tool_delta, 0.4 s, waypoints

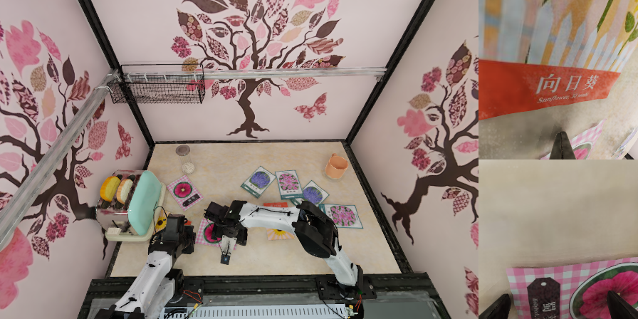R -51 860 307, -15 99 1, -98 -15 14, 89. L -200 868 326, 15 84 52, 3 -53 85, 0. Camera 881, 0 76 65, 100 1 0

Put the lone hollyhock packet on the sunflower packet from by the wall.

R497514507503498502500 L503494511500501502500
